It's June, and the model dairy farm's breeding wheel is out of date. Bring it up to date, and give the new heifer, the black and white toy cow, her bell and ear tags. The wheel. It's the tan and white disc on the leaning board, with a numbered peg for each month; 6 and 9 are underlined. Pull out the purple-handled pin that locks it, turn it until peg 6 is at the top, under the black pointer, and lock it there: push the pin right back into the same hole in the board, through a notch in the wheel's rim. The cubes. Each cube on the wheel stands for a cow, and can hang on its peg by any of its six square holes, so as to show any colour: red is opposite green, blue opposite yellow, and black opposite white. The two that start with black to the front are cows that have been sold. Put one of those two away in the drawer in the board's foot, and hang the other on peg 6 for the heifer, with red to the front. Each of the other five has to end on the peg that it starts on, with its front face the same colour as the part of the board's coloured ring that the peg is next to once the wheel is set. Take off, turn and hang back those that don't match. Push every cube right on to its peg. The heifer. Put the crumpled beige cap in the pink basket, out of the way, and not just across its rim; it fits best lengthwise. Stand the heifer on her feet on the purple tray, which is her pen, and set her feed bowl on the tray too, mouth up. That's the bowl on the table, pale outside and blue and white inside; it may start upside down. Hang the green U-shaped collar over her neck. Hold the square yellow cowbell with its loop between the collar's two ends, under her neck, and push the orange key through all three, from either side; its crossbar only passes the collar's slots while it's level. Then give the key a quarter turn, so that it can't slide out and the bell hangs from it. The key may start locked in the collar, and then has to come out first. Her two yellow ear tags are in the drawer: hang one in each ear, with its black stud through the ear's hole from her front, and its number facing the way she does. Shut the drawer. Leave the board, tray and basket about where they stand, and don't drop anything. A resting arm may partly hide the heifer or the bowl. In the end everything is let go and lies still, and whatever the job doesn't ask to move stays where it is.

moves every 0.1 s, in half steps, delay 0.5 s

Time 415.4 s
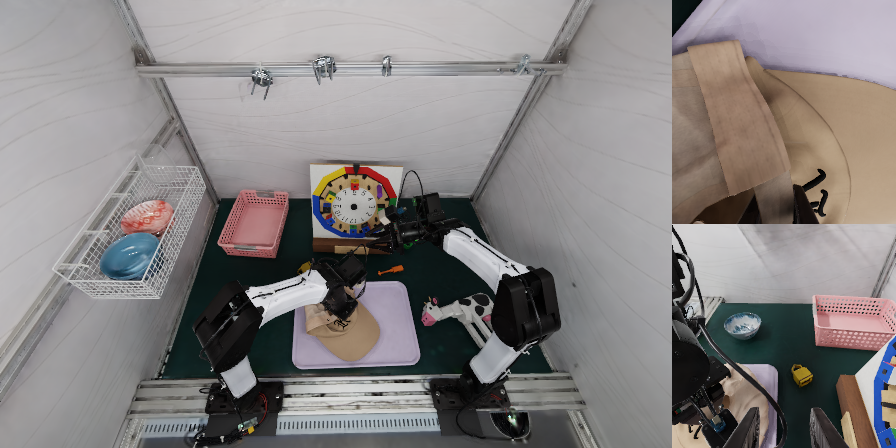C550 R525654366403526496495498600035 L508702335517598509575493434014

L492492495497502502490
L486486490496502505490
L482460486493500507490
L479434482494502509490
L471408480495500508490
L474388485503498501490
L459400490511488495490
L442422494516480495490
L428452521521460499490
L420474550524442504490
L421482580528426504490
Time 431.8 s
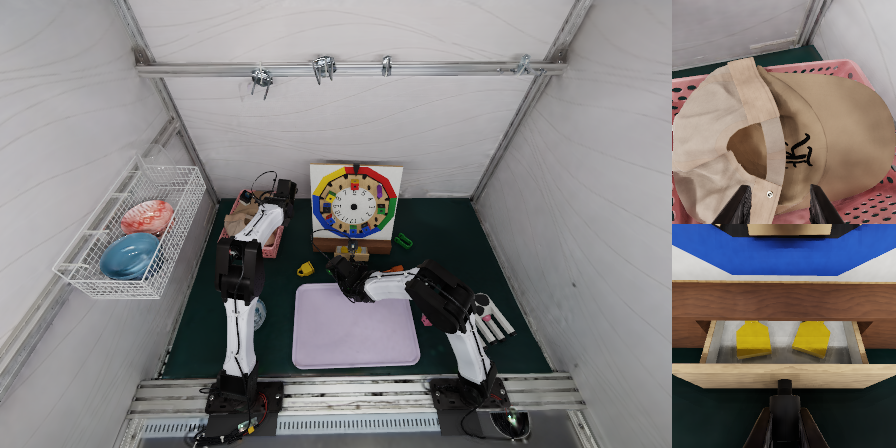C550 R516710381503557582600498498018 L430682415436561546541477588035

R502500461
R499500461498502501490
R496500460498500501490
R497500464
R497500469
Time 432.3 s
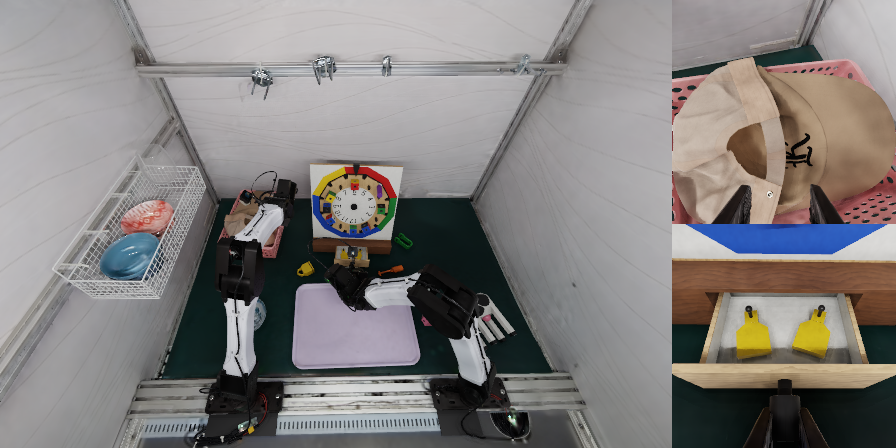C550 R515710375503557582600498498018 L430682415436561546541477588035

R496500472
R497500473
R497500473
R498500478
R498500489
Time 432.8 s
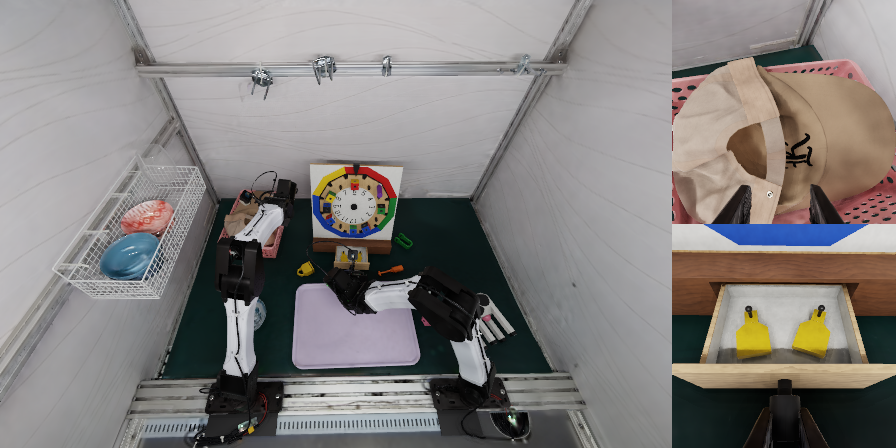C550 R515710372503557582600498498018 L430682415436561546541477588035

R498500497
hold
hold
R497500499500500500514
R498498501500500500514
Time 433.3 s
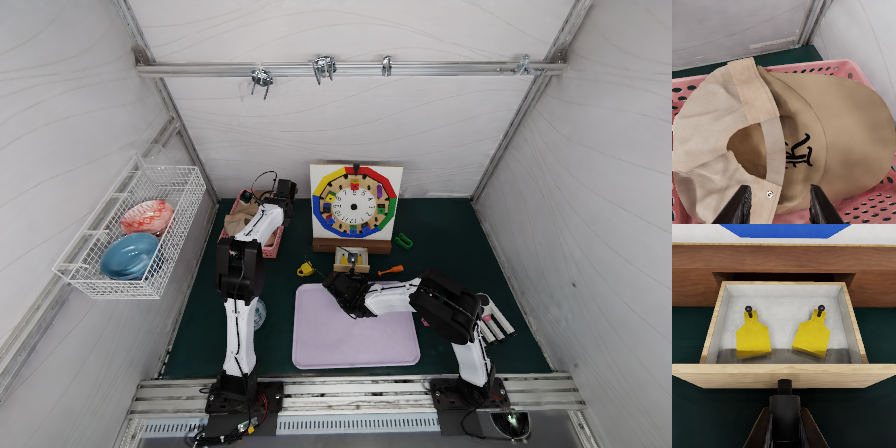C550 R515710369503557582600498497018 L430682415436561546541477588035

R498498501500498500512
R509496511
R510494513
R509494511
R512488504501502494500
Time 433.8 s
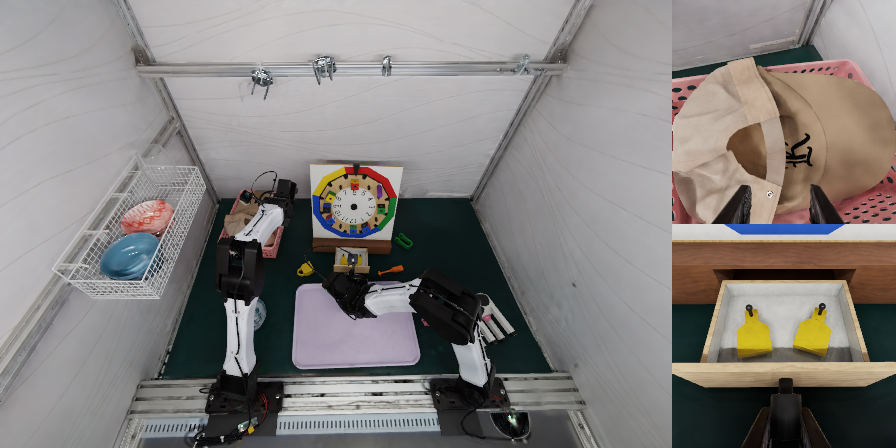C550 R514711368502558582600500498025 L430682415436561546541477588035

R518484498500504493500
R523464483497506492500
R524440471497506492500
R532420454493510497500
R541414441487514501500
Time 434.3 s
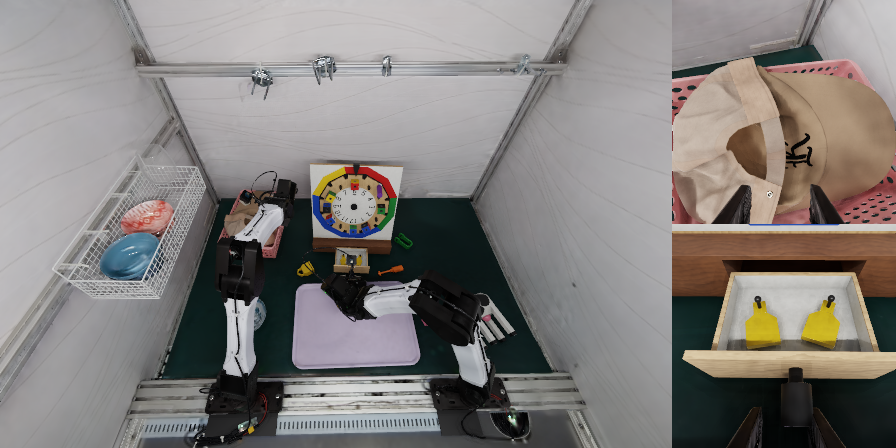C550 R513711367501558581600500499031 L430682415436561546541477588035

R575422434473524510500
R607436433460534518500
R636446434447540524500
R656456436439544527500
R662464431434544527500
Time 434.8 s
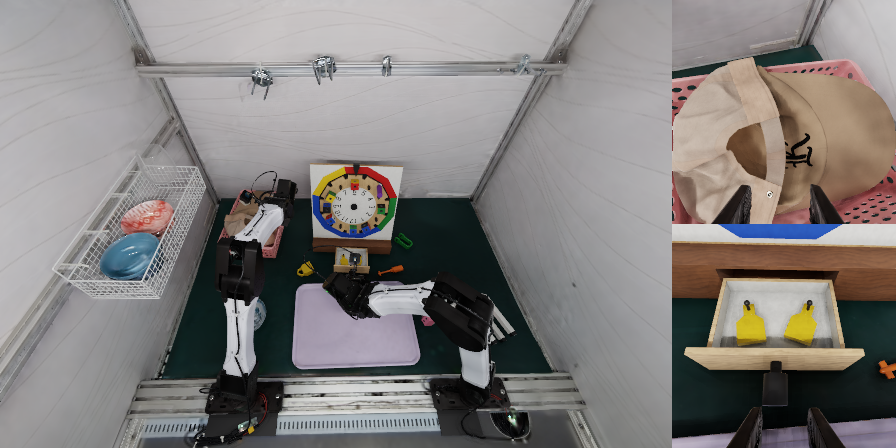C550 R517703363503561579600498497031 L430682415436561546541477588035

R655468424432540526500
R645472423432536531500
R634472428436532533500
R624484439442530536500
R617496446446526538500
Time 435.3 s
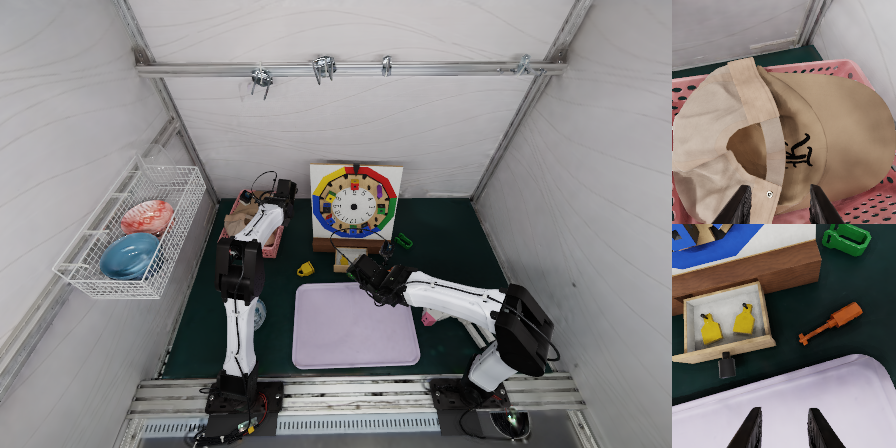C550 R540684355505580560595515472031 L430682415436561546541477588035

R615518447448524537500
R612528449450522536500
R611534447450522536500
R613542446447522536500
R616542448447526536500
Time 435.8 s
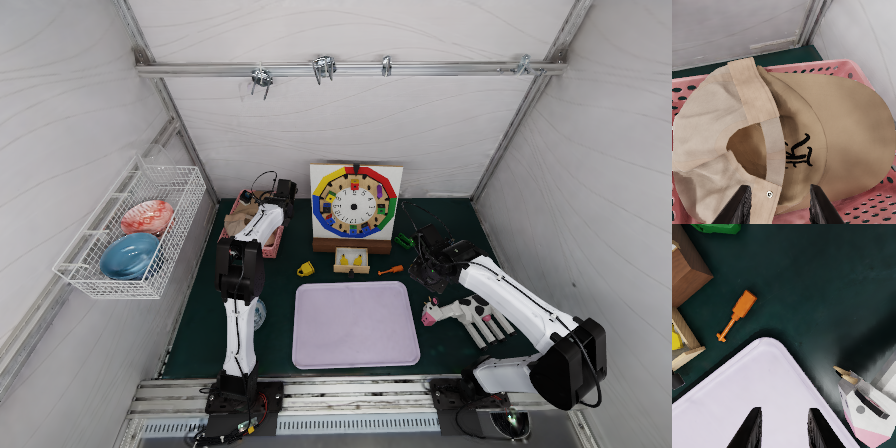C550 R568678349500594533579520442031 L430682415436561546541477588035

R617534453450528536500
R592524466463524528500
R566516478473520521500
R522504482482508513500
R499496487489502512500
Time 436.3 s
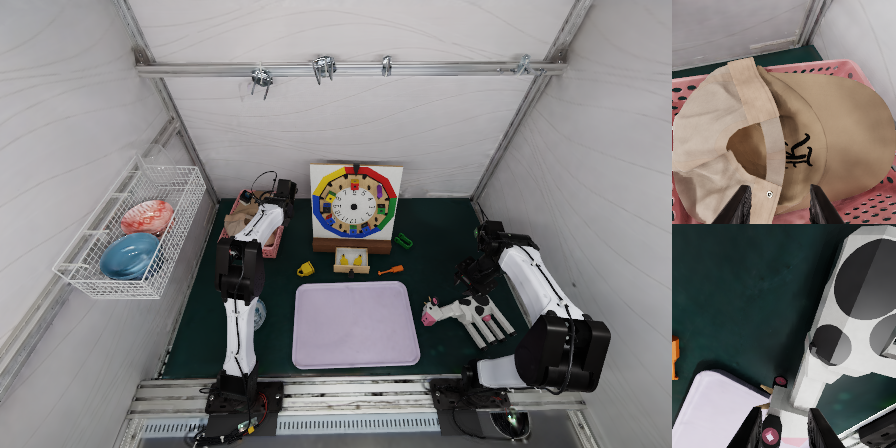C550 R600685343484599504552512415031 L430682415436561546541477588035

R488494484490498511500
R488496484491498508500
R489496486491498508500
R489496486491500508500
R490498487493500507500
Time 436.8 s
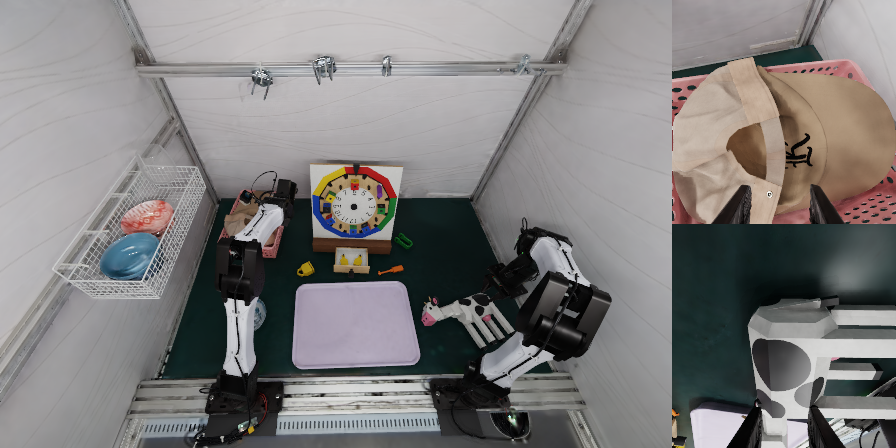C550 R616690341475597494537504407031 L430682415436561546541477588035

R492498491494500506500
R496498493
hold
hold
hold
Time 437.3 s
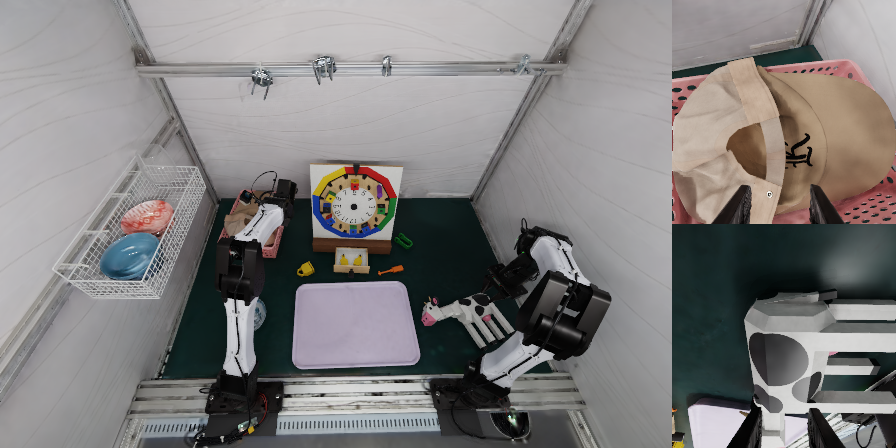C550 R615689340473596492538503408031 L430682415436561546541477588035

hold
hold
R501500502502500499540
R501502502502500499540
R501502502502500499539
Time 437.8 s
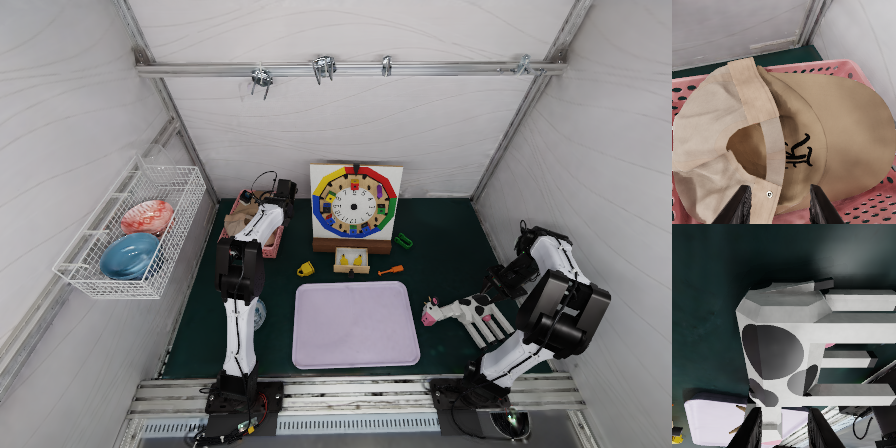C550 R614689339471595490538502408031 L430682415436561546541477588035

R501502502502500499519
R501500502502500499510
hold
hold
hold
hold
